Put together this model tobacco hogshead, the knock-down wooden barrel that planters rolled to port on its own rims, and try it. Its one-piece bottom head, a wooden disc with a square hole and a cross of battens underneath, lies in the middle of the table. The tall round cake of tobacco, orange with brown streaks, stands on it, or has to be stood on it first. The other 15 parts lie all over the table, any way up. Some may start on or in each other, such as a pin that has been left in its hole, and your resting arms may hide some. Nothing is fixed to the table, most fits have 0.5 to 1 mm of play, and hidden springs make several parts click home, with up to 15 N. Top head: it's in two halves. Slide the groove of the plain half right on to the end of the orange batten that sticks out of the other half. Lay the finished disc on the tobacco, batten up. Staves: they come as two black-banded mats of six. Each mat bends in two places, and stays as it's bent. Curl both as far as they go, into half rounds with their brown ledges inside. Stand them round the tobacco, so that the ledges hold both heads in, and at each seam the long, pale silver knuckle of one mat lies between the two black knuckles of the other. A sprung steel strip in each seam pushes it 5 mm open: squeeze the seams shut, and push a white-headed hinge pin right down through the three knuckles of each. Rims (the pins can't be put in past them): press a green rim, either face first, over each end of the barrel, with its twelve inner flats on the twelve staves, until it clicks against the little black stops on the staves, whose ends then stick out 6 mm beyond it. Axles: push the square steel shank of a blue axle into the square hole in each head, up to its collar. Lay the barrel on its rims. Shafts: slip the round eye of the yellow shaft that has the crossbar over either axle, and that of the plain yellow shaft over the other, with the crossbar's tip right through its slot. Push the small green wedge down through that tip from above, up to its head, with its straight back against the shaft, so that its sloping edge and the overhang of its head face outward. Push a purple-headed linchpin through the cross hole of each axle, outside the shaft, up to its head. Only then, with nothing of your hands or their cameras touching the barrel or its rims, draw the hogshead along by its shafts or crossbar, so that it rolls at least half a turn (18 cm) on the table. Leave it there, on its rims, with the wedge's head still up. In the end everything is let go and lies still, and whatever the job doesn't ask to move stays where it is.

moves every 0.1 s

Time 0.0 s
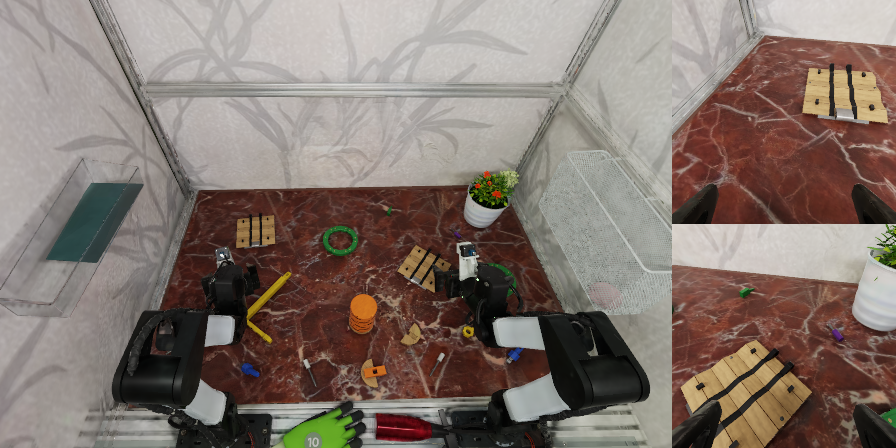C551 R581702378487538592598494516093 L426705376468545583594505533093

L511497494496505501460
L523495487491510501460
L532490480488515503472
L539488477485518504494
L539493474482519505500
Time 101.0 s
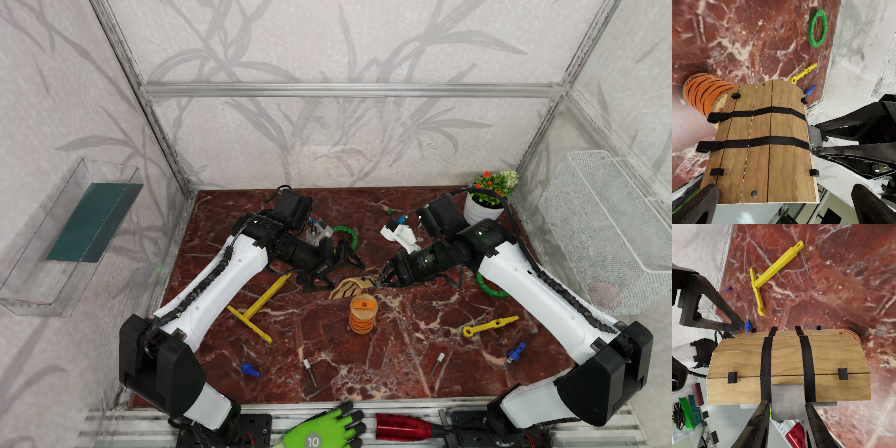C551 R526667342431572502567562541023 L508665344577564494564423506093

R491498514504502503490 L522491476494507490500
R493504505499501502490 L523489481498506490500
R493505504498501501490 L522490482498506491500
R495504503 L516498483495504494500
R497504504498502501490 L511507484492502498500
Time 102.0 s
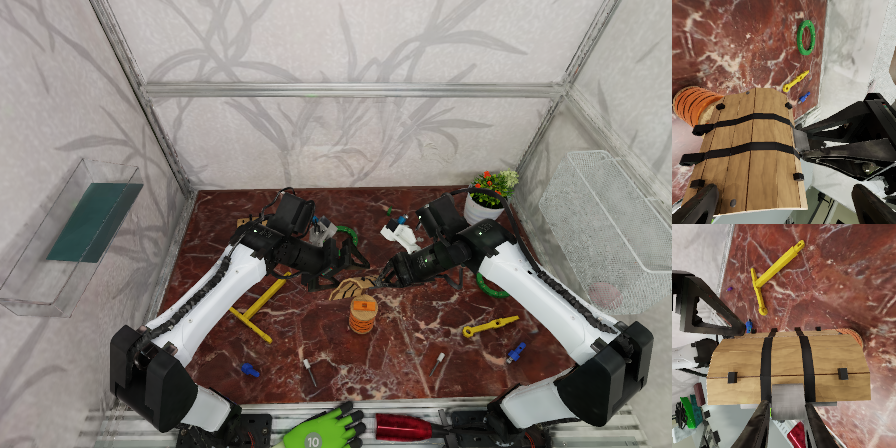C551 R525667342431572502566563541023 L510663345579562501562421499093

R499502501497502501490 L503524480487501504500
R499501502 L502525478486501505500
R499501502 L502527476485501506500
R499500502498502501490 L502527475484501506500
R499500502 L502526476483501505500
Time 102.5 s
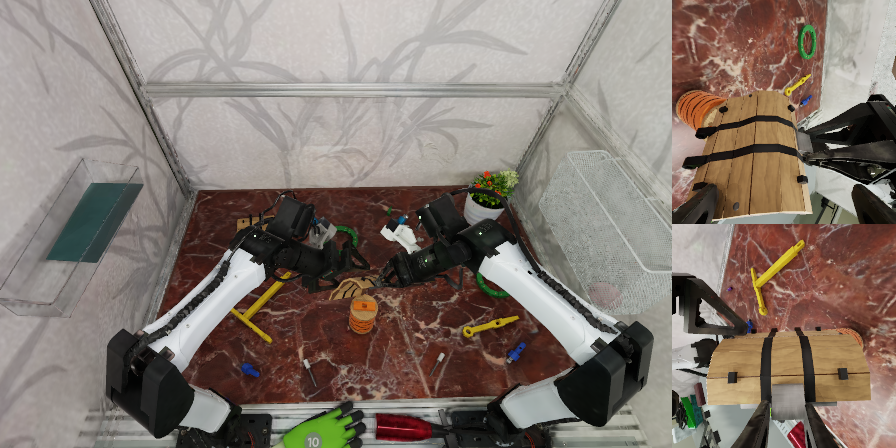C551 R525667342431572502566563540023 L510664345578562504562422498093

R499500502 L502525476483501504500
R499500502 L502524476483502504500
R499501502 L502524476483502504500
R499501502 L502524476483502504500
R499500502 L502524476483502504500
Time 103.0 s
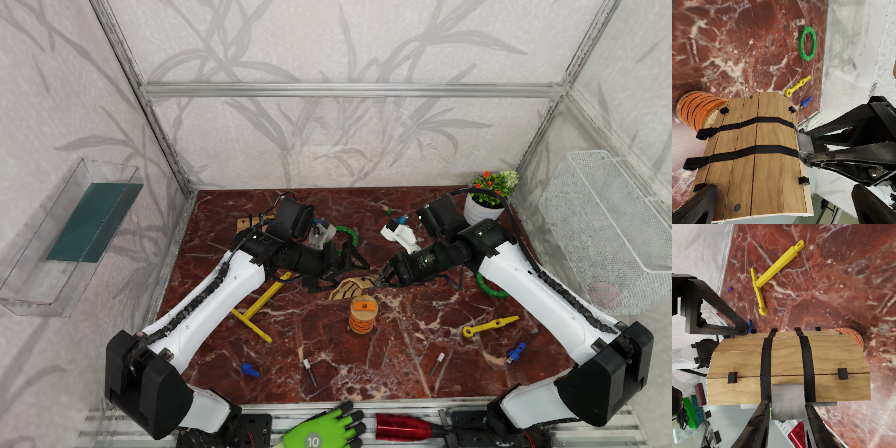C551 R525667342430572502566563540023 L510664345578562505562422498093

R499500502 L502524476483502504500
R499501502 L502524475482503504500
L502524475482503504500
R499501502 L502524475482503504500
L502524475482503504500
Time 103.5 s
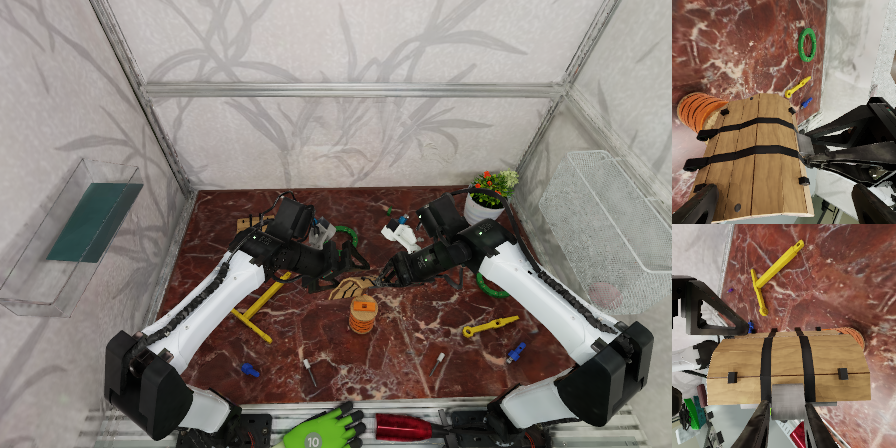C551 R525667342430572502567564538023 L510664345578562506562422498093

L502524475482503504500
L502524475482503504500
L500522482482503504500
L497521489482503504500
L497520489482503504500
R501501502 L498518493483503503500
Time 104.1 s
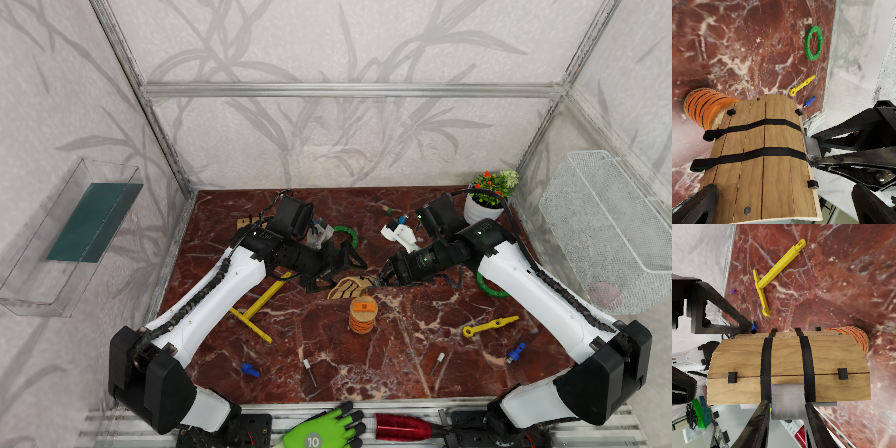C551 R525667342429571501566566536023 L509665345577564503564423502093

R502501501503499499490 L499514495485503502500
R502501501503499499490 L498512498486503501500
R502502500503499498490 L499512497488502501500
R503502499502499498490 L499513497489502502500
R503503498 L499513499490502502500
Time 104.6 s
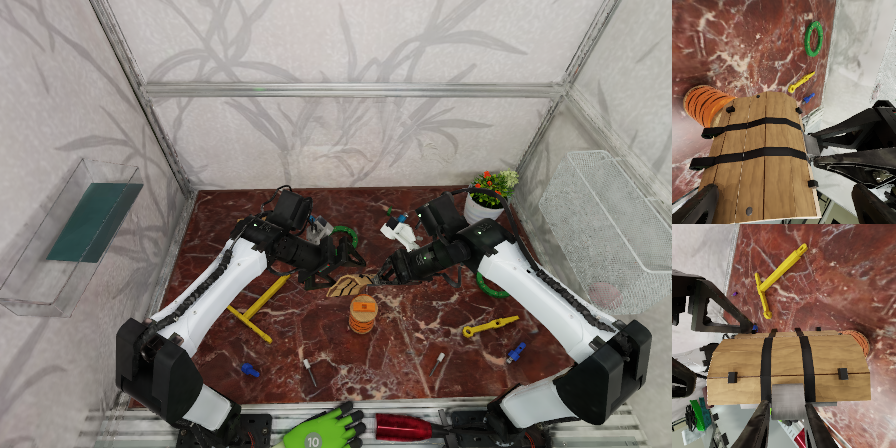C551 R524666343429570502565566537023 L508665346577564499564423503093

R503503498 L498512501490502502500
R503503498 L498511503490501502500
R503503497 L498511504491501502500
R503502495 L500510503492501501500
R503502494 L502509501494501500500
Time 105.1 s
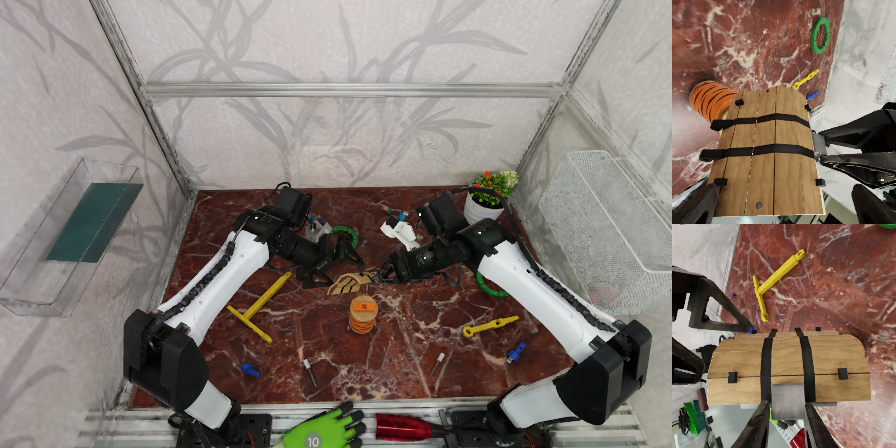C551 R525666344429570504566564539023 L507666347576565495565424507093

R502502494 L503507501495501500500
R502502494497499499490 L503506501495501499500
R502502494497499499490 L503506502496501500500
R502502494 L503505502497501499500
R501502495 L502502503
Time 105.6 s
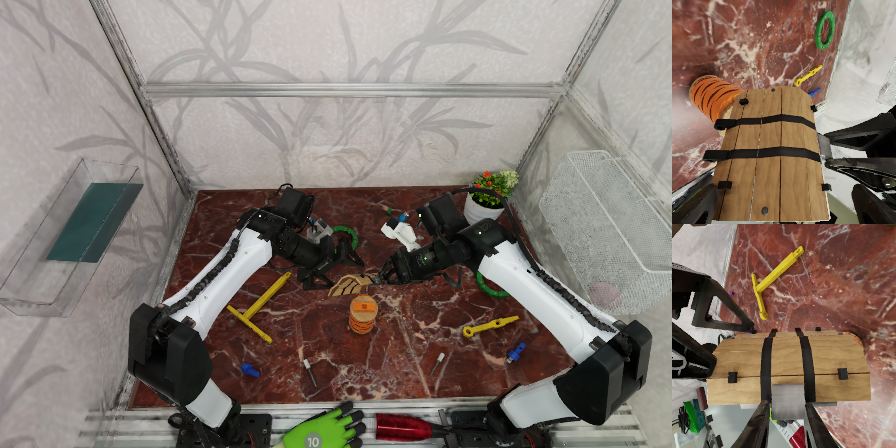C551 R525667344430571503566564539023 L508668347576565492565425509093

R500501496 L501499502
R500500497 L501499502
R499500498 L500499503
L500500503
L500500502
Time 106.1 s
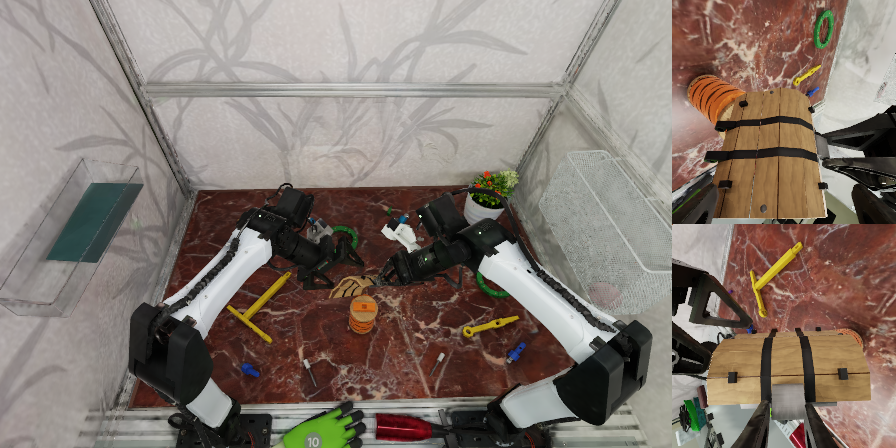C551 R526667343430572502567564538023 L508668347576564492565424509093

L501500502
hold
hold
hold
hold
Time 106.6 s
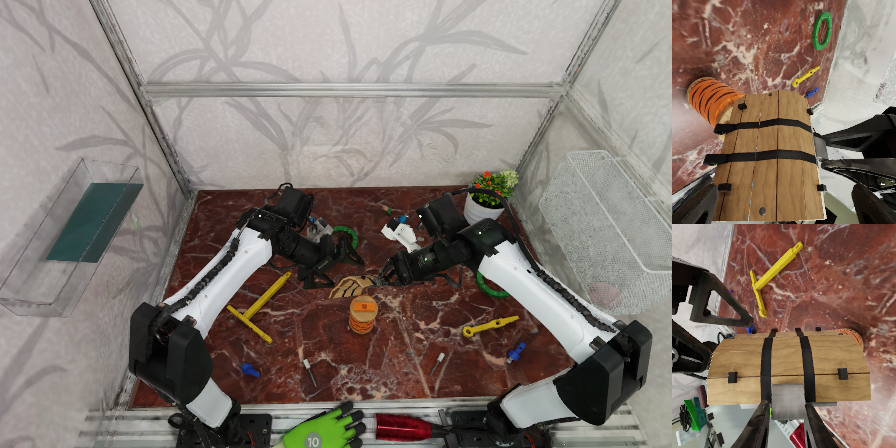C551 R525667343430572502567564538023 L508668348576564492565424509093

hold
hold
hold
R498496506504501501490 L502501492497501501500
R497493512507501502490 L504502484494502500500
R496489518510502503490 L505503479491502500500
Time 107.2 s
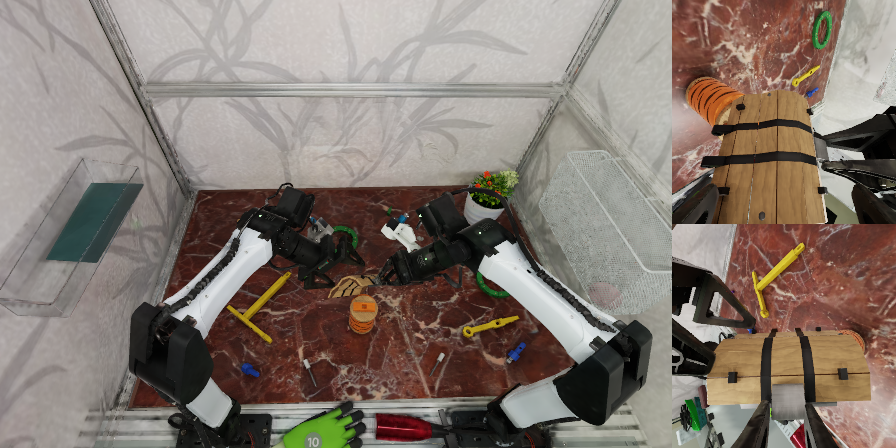C551 R525667343430571502566564539023 L508668347576564492565424509093

R496486522513502504490 L505504474488502500500
R494483527515503505490 L505505468486503500500
R493479533518504506490 L507506461484504500500
R492482530516504505490 L510501462486505497500
R490485527515503505490 L513494463489506494500
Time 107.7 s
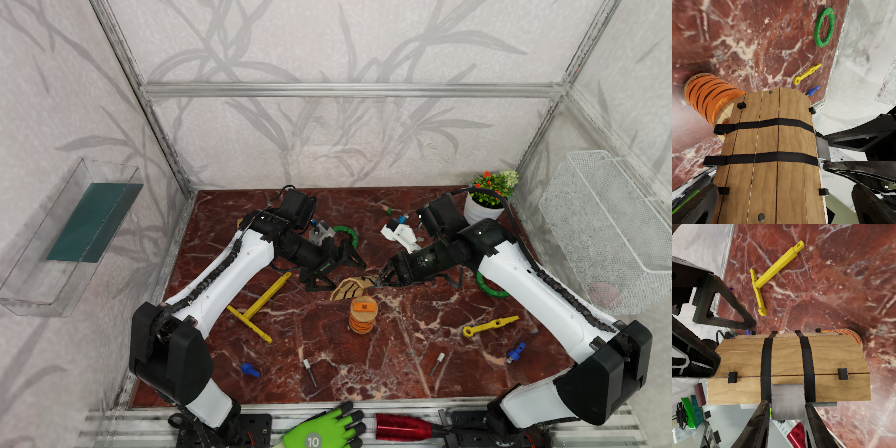C551 R526667343430572502566563540023 L509669346576564491565424510093

R489487525513503505490 L515487465491507491500
R488490523511503505490 L518481465493508489500
R491497513505502503490 L520478471499507488500
R493503506500501501490 L521475477504507487500
R493503505 L521474479505507487500
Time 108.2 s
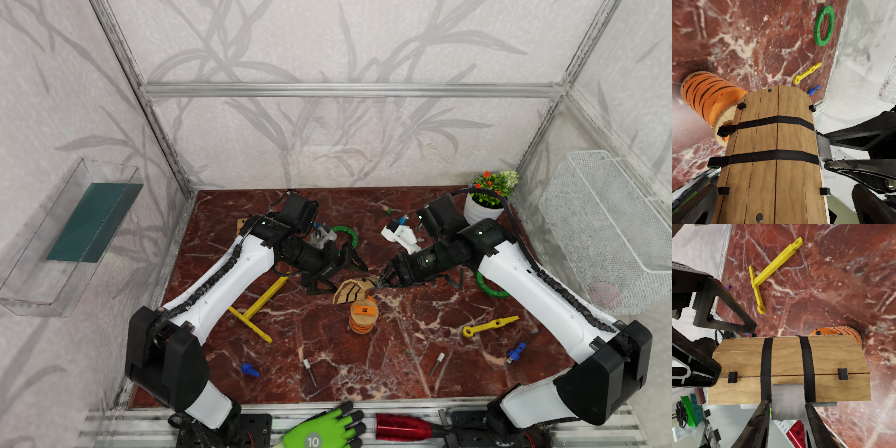C551 R526668342431572501567563540023 L510669345576564492565424509093

R494502506500502502490 L517478482503505490500
R495501506 L514483484503504492500
R496500505500502502490 L511488485502502494500
R496499504499502502490 L509491486501502496500
R496499504499502502490 L508493487501501496500
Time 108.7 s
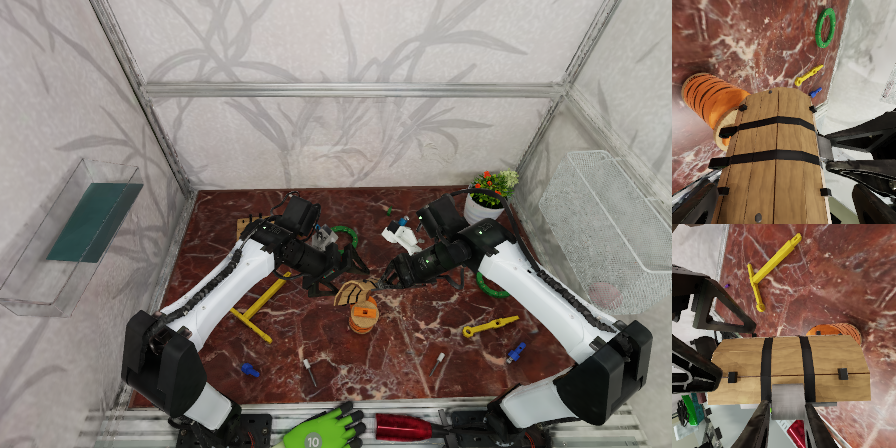C551 R527668341432573500567563539023 L510670344575565494566425508093

R496498505500502502490 L507494486500501497500
R496497506501502502490 L506496484499501497500
R495497506501502503490 L505496484499501497500
R495496507502502503490 L504498482498501498500
R495495509503503503490 L503500481497501498500
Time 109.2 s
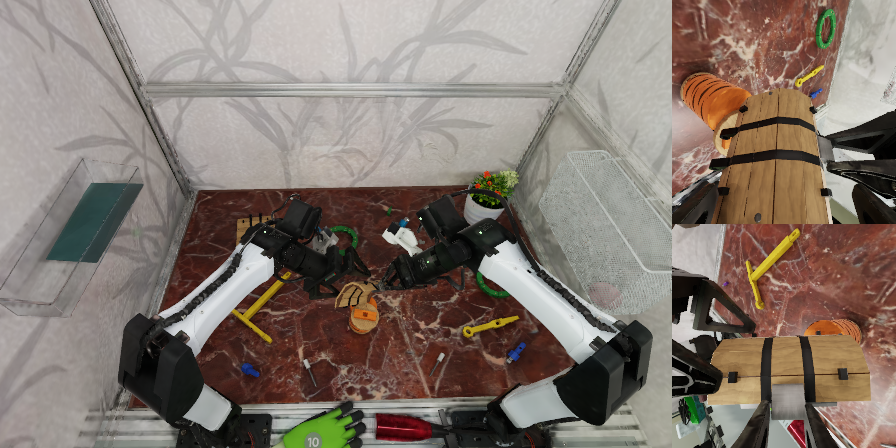C551 R527668341432573499568563538023 L511670343575566496566425507093

R494494509503503503490 L503501481497501499500
R494494509503502503490 L503500481496502499500
R494494509503502503490 L503501482495502499500
R494494509504502503490 L503501482495502499500
R494494509504502503490 L503500482495502499500
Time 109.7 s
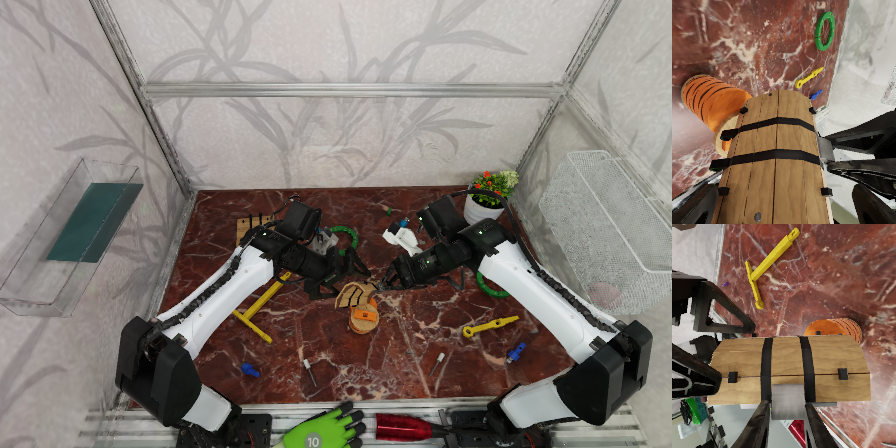C551 R527668341432574499568563537023 L511670343575566497566425506093

R494494509504502503490 L503500482495502499500
R494494510504502504490 L502500483495502499500
R495494510504501504490 L503500483494502498500
R495494510505501503490 L503500483494502498500
R494494510505500503490 L503500483494502498500
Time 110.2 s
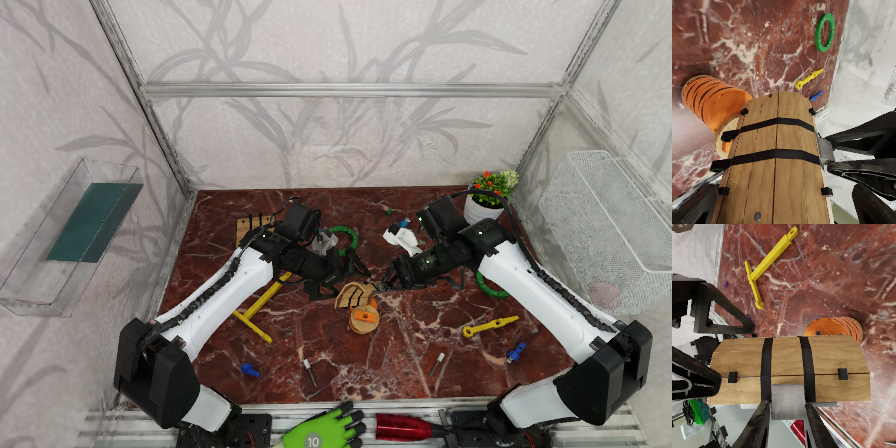C551 R527668340432574499569564535023 L511670343575566498566425506093

R494494509505500503490 L503500483494503499500
R495494510505501503490 L500500489493503498500
R495494510505500503490 L498500494492502498500
R495494510505500503490 L497499497492502497500
R495495509505500503490 L497500497491502498500
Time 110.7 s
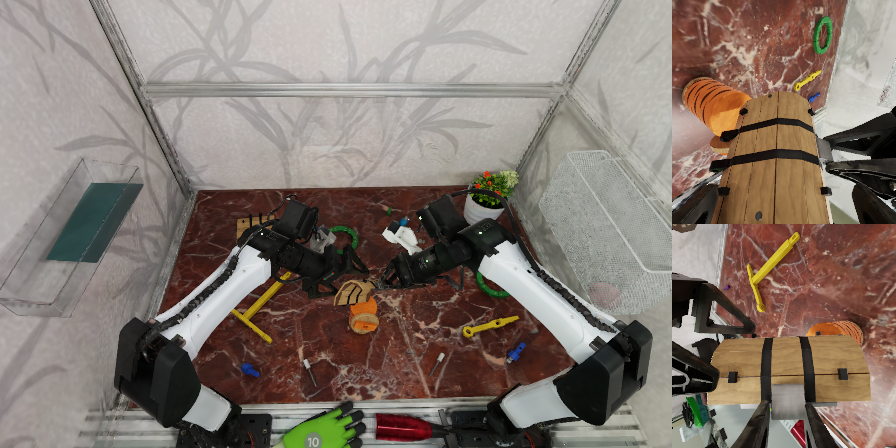C551 R526668342431573500568564536023 L510670344576565498565424508093

R497496506504500502490 L498502496491503498500
R498497504 L499503496492503498500
R499498502 L499504497492504498500
L498505498492503499500
L498505499492503499500
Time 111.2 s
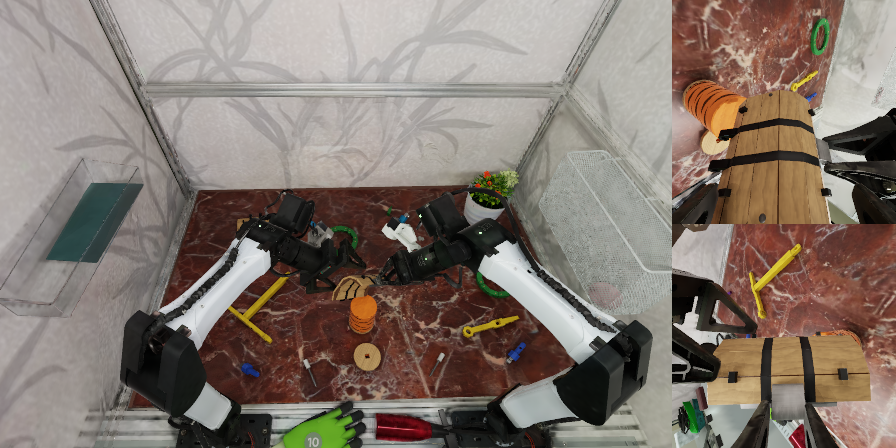C551 R526667344430572504567563538023 L509669347577563496563423510093

R500500498 L499505497492503499500
R501501496 L499503495493503499500
R505505491495500497490 L499500497496502499500
R506506491495500497490 L499497497
R506506491495500497490 L499497498
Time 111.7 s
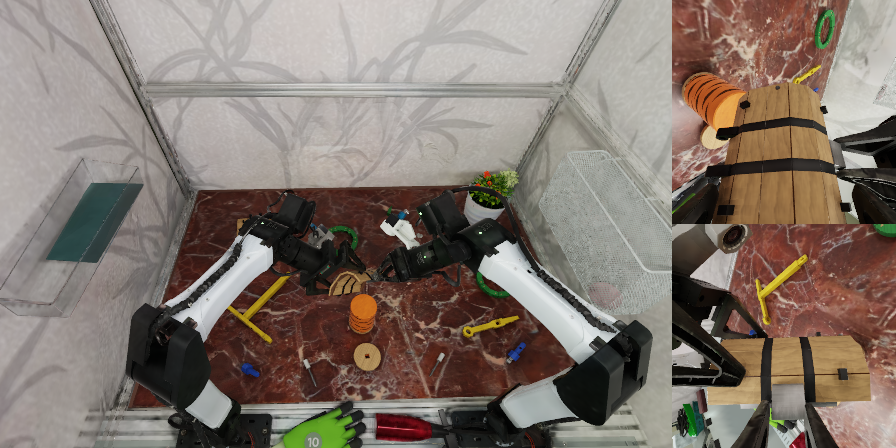C551 R524666345428569505565565540023 L509671346577563491563424513093

R506506492495500497490 L499498499
R505506492496500497490 L500498500
R505506494497500497490 L500498500
R504505495497500497490 L500498501
R504504497498500497490 L500499502
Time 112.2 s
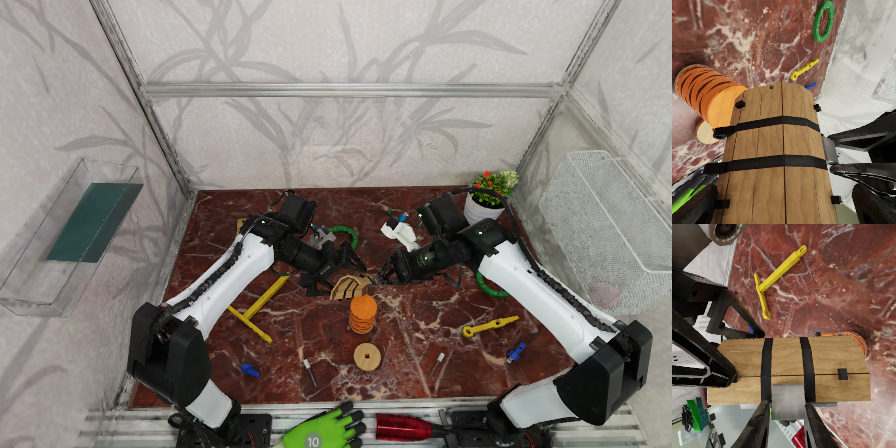C551 R525666343429570502566565538023 L509670345578561488562423513093

R503503499 L499500502
R501501501 L498502502
L498502502
L499501502
R501501502 L499501502
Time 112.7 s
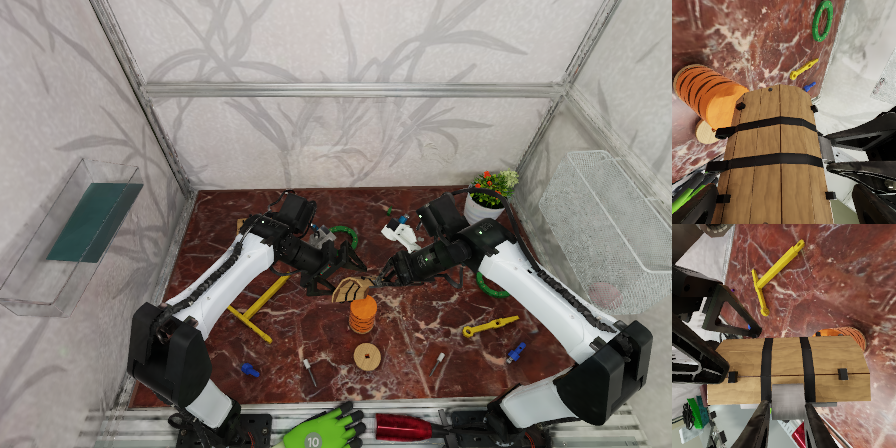C551 R525667342430571501566565537023 L509670345578561488562423513093

R500501502 L499501502
R499500502 L499501502
R499500502 L499501502
R499500502 L499501502
L499501502
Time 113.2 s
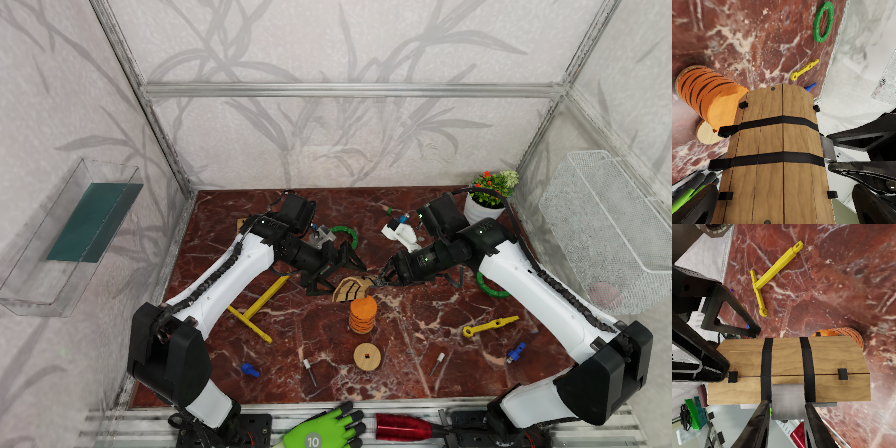C551 R526667343430572502567564538023 L509670345578561489562423513093

hold
hold
hold
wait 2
R498495508504501502490 L502499492498501500500
R497491515508502503490 L503498485495502501500
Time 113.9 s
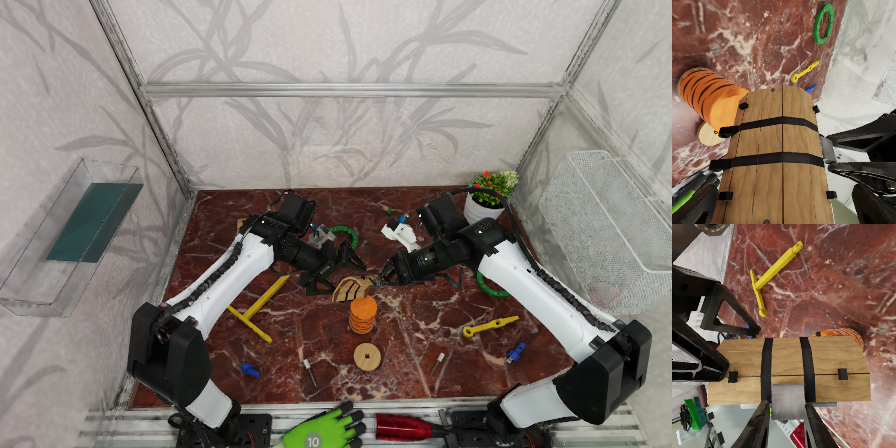C551 R525667343430572503567564538023 L509670345578562489563423513093

R495487520512502504490 L504497479492503501500
R494484524514502505490 L503496474490503501500
R494481528516503506490 L504494469488504501500
R493476534519504507490 L505493463485505501500
R492480531517504506490 L508488464488505498500
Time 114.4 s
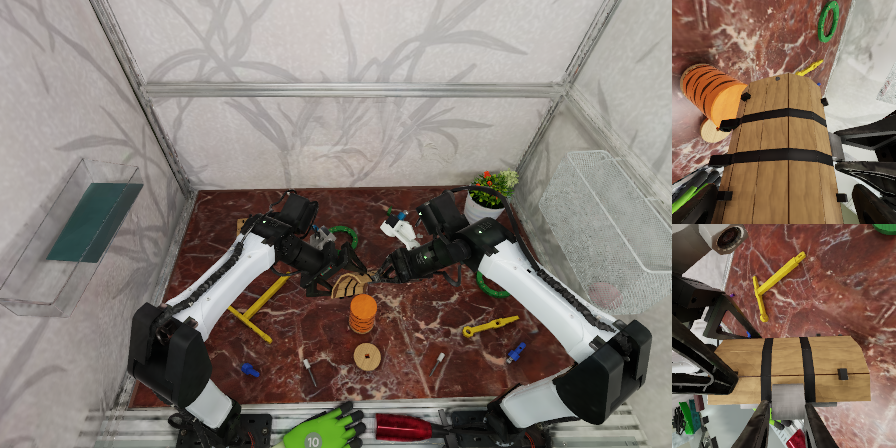C551 R525666345429570505565563542023 L509670344576564488565425513093

R491483526515503506490 L510484467490506494500
R492487523512503505490 L512480469492506491500
R495494511505502502490 L511478479497505490500
R497500505501501501490 L512477483499505489500
R497504503499501500490 L515475483500506487500
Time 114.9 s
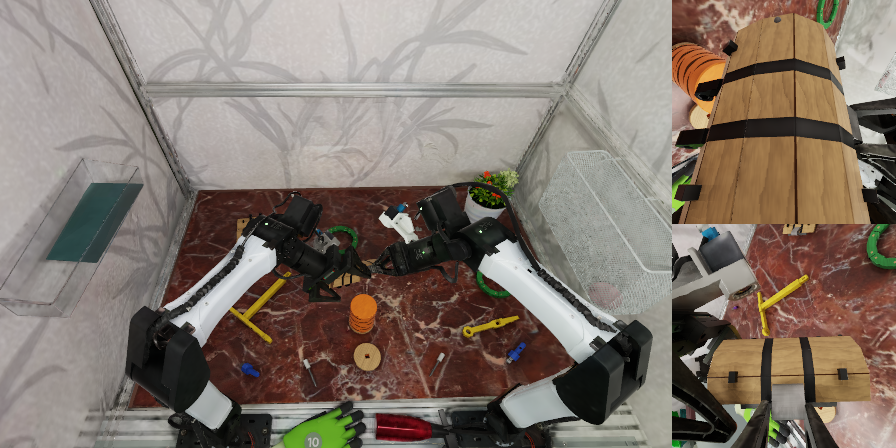C551 R523663349427567512564561547023 L511668339577562484564425515093

R499509497496501498490 L516474486504506487500
R501513491492500497490 L516472490507506486500
R502517485489500496490 L516471494511505486500
R504522479486499495490 L516470499514505486500
R505522479485499495490 L513476501513503489500
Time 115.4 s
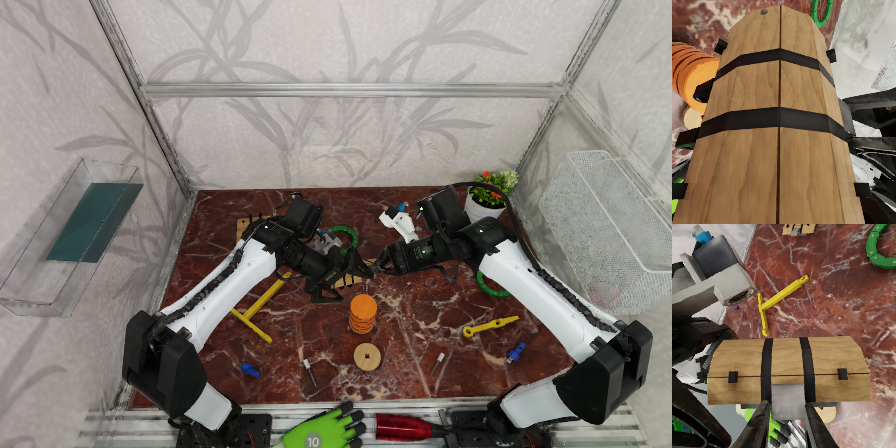C551 R523663349427567512564562546023 L512667339578561485562423513093

R507521479485499495490 L509481504511502491500
R507520478485499495490 L506486505511500494500
R507520476485499495490 L504490506510499496500
R508519475485499495490 L502494506510498498500
R508518474485498495490 L500497507509497500500
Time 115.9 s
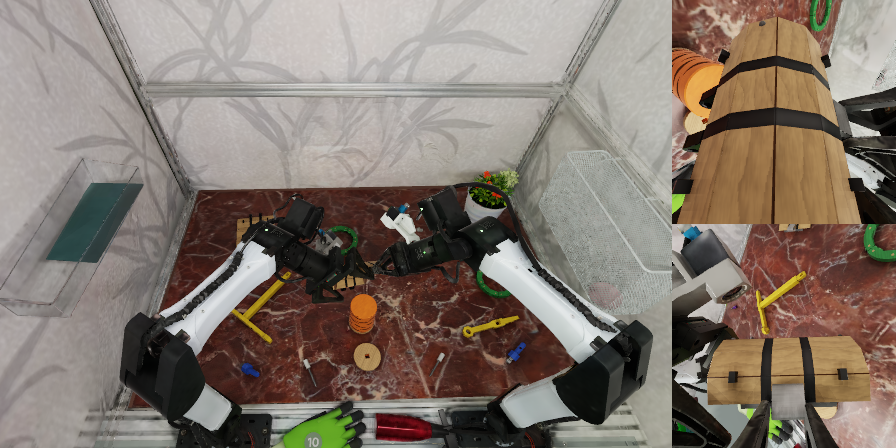C551 R524664348428568510565562543023 L513668339578562488563423511093

R507517476486498495490 L500496506508497500500
R505514479488498496490 L501497502506498499500
R504512482491498497490 L501498497504499499500
R503510484492498498490 L502499494503500499500
R502508487494498499490 L502501492502500500500
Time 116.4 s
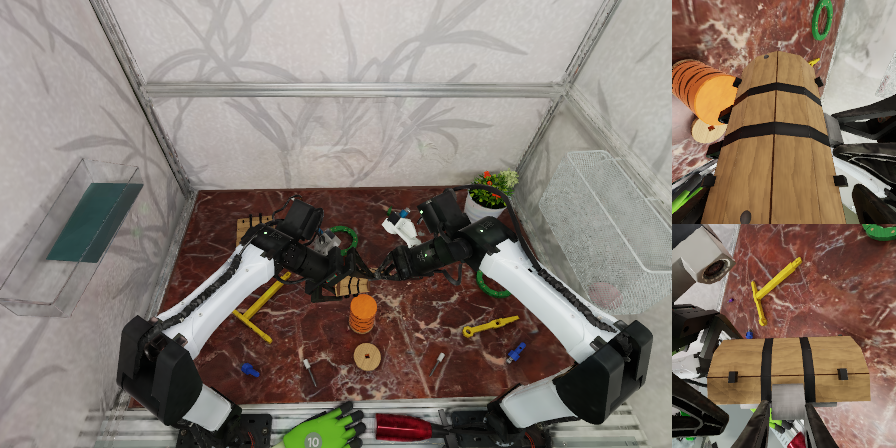C551 R525665346430571507567563540023 L512669340577564492564424509093

R501507488494498499490 L501503491500500500500
R501505490495498500490 L500504491500499501500
R500504491496499500490 L499503492
R499503493497499501490 L499502492
R499503494 L500501493
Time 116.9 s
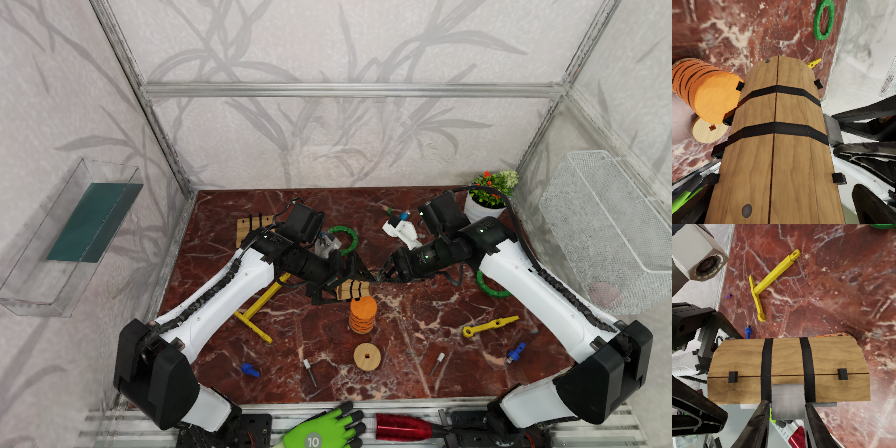C551 R526666345431572505568563538023 L512669339576564493565424509093

R499503494 L500502494
R499503494 L500502493
R499502495 L500502493
R499501496 L500500495
R499499498 L500499497
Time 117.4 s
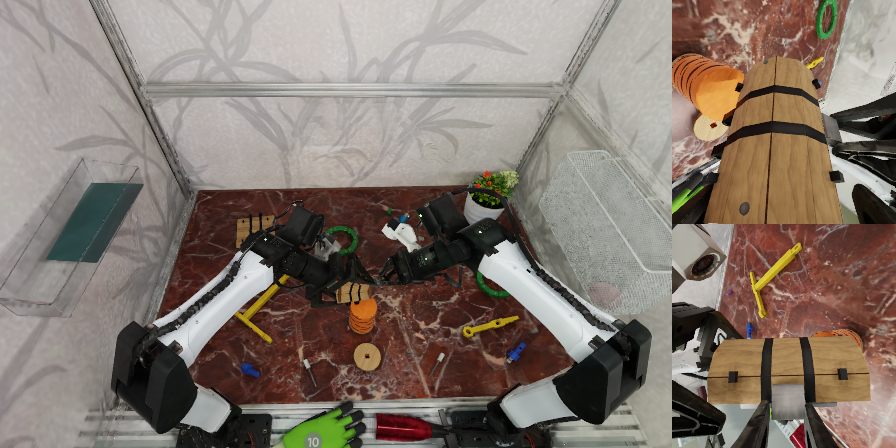C551 R526667343430572502567564537023 L512670338576565493565425510093

hold
hold
hold
hold
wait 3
L501500500500500499460
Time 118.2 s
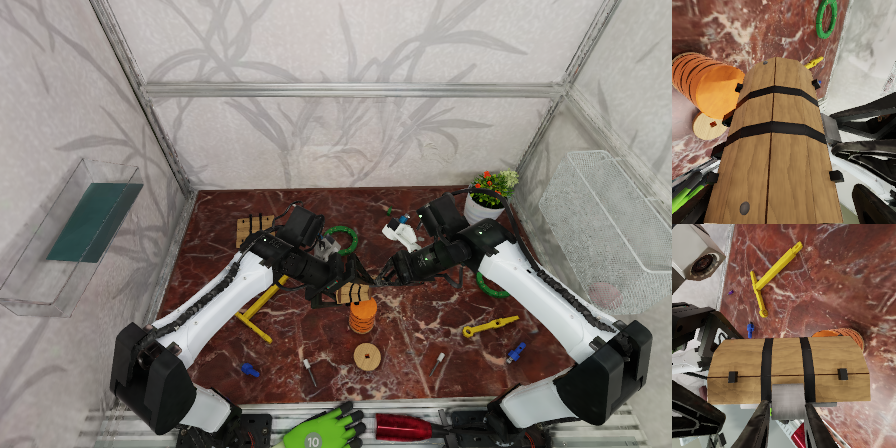C551 R526667343430571502567565537023 L512670337576565493566425510086

L501500500500500499460
L502496501501501498460
L502497501501501498460
L502497502501501498460
L502497502
L502497501
L502497501
L502497501
L502497501
L502497501
L502497501
L502497501
L502497501
L502497501
L502497500
L502497500
L502497500
L502497500
L502497500
L502498500
L502498500
L502498500
L502498501
L502498501
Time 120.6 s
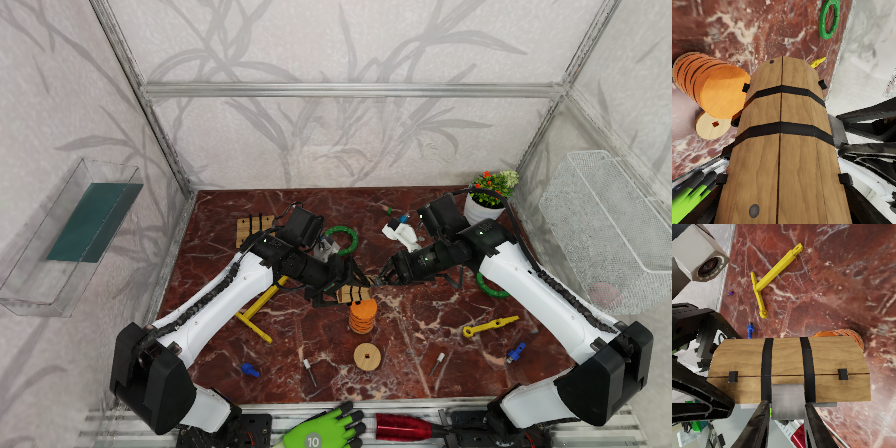C551 R526667343430571503567564537023 L512670338575565493566425510078

L502498500
L502498500
L501498500
L501498500
L502498500
R500500499500499500514 L501498500
R500500499500499500512 L501498500
R500500499500499500510 L501498500
R501503499
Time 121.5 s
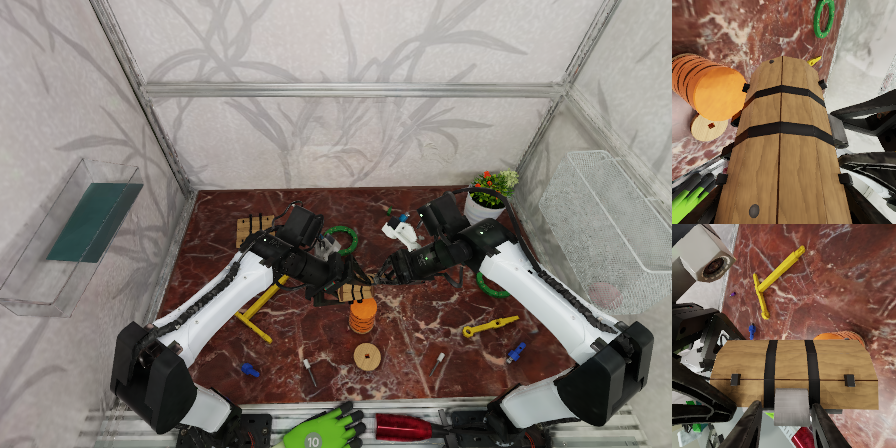C551 R525666343429570503566565538034 L512670338577564492564424509078

R501503499
R501503499
R507497499
R513492499
R522482498 L498489500498498503490
R530474498 L497478501497497506490
R537487496501503493500 L492472505491492511490
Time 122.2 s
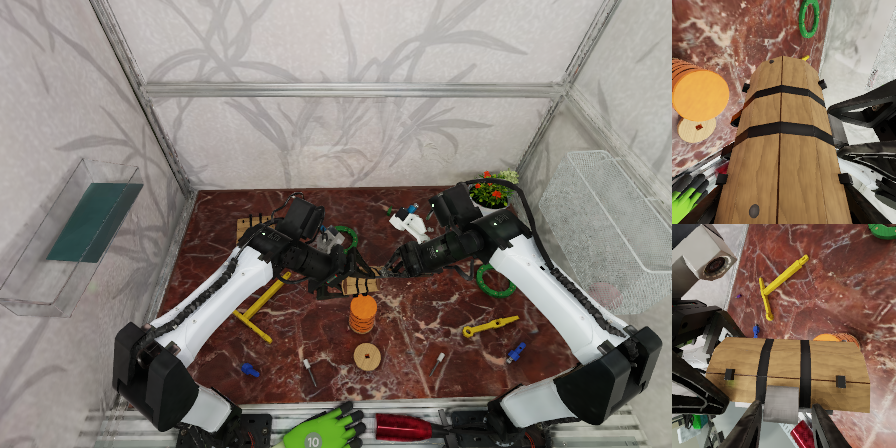C551 R529658345427568505563565542034 L515662339579561493561421507078

R542506491501504487500 L486473508485488517490
R538522488499505485500 L482488505485488517490
R547535488498507479500 L476499511485487518490
R556546488497510474500 L471508517485485520490
R561549490496512471500 L469511521486484520490
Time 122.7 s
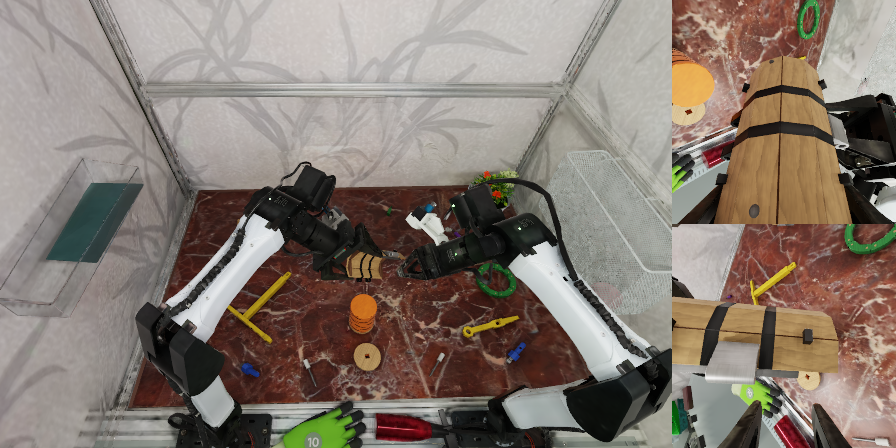C551 R539660344433574512570556544035 L516650345576564491565426517078

R559539492501511474500 L469531515483484523490
R554525493507508477500 L471558505477485527490
R549520494508507480500 L473565503477485528490
R550520495509507480500 L474567503478485528490
R551523496509507480500 L473568501478485529490
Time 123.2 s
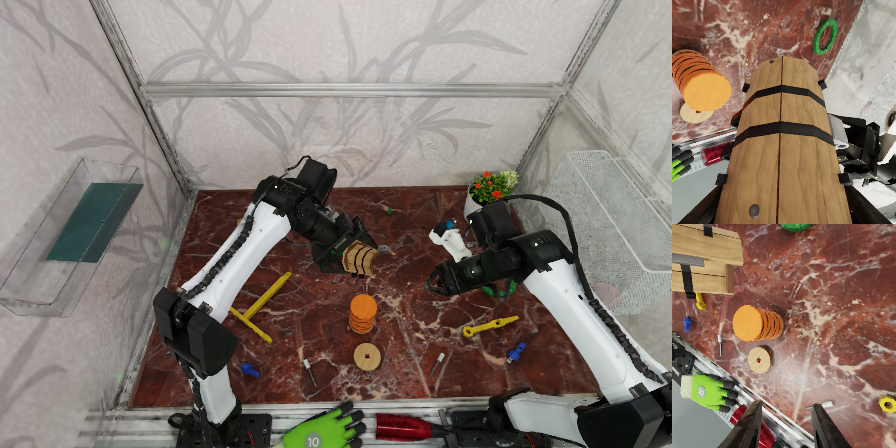C551 R555670342452585522584536541035 L515657349570570489569435532078

R548521496508507481500 L473566498479486528490
R548519499510507481500 L473568499479485529490
R549518501511507480500 L471569499479485530490
R546518501510507481500 L472564499481486529490
R545516501510507482500 L471569499479485530490
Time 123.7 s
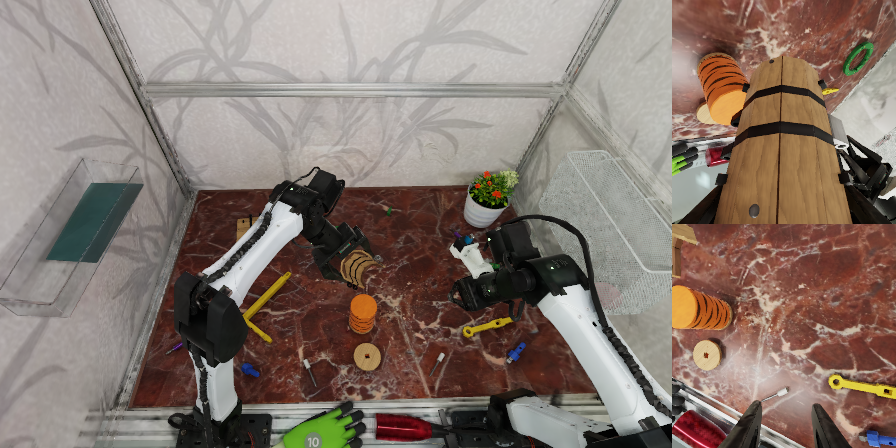C551 R570677340471590533591516539035 L514670352562577484573451548078

R544515501510507482500 L470571497478485531490
R536512501508507485500 L470563494480487529490
R525507502505505489500 L470561491480488529490
R516502503503504493500 L470556489481489528490
R513502502502504495500 L470554487482489528490
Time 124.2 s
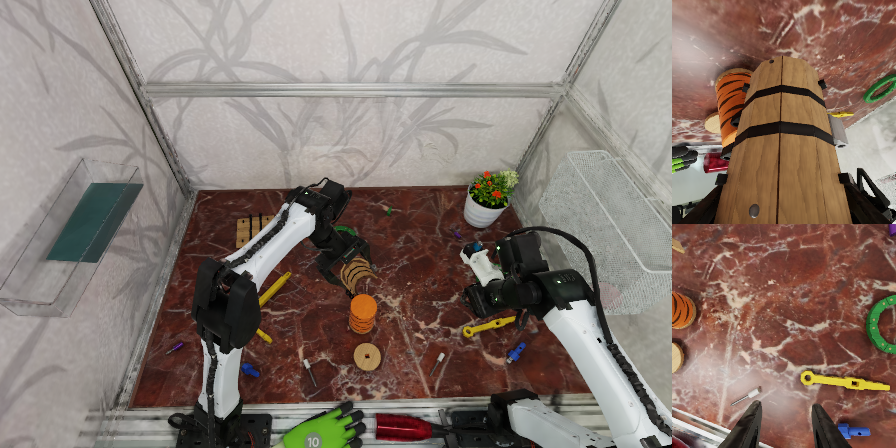C551 R578680340481590540593503537035 L514683355555581478573467560078

R512502501501504496500 L469551487483490527490
R511502500501504496500 L469541485485492525490
R509502499500503497500 L470538482486492524490
R506502499500502498500 L471536480486493524490
R503501499 L472537479486493524490
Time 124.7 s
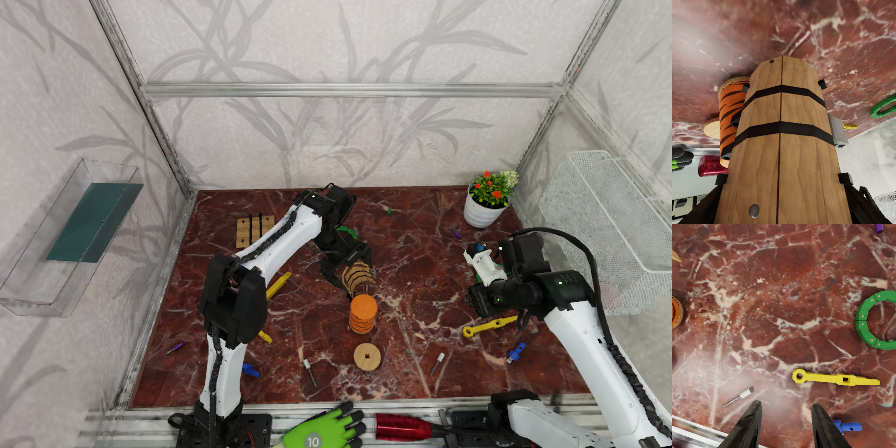C551 R580680340485590541594500535035 L515688355552582477571474565078

L472538478485494524490
L472538478485494524490
L472538477485494524490
L471536477486494524490
L469533478487494523490
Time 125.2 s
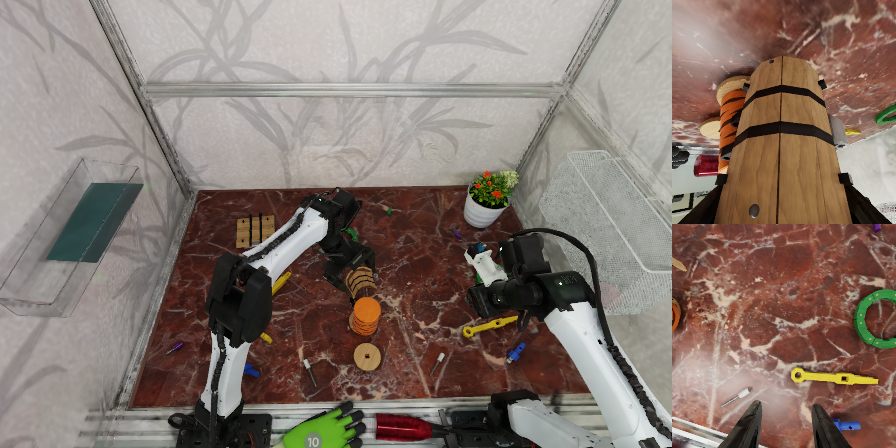C551 R581680340486590541594499534035 L517691354550583474571478567078

L467532480487495523490
L466531481488495522490
L466530481488496522490
L466529481488496522490
L466529481488496522490
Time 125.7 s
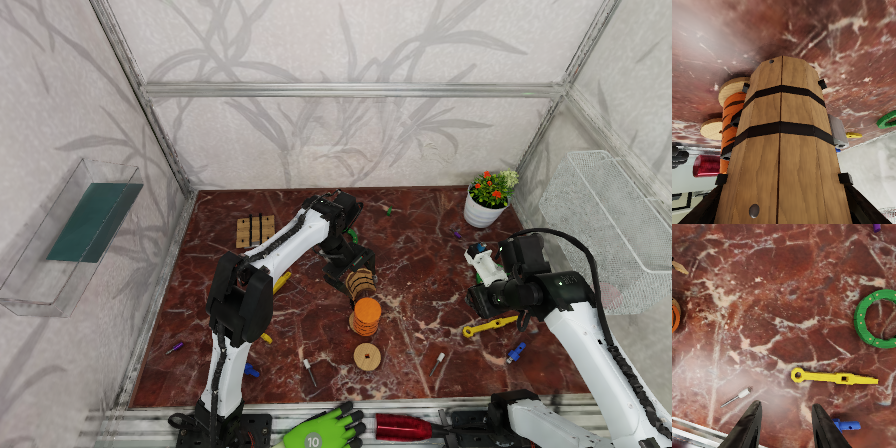C551 R581680340486590541594499534035 L516693353549583474570480569078

L468526482490496521490
L470522483491497519490
L471521482491498518490
L471521482491499518490
L471521482491499518490
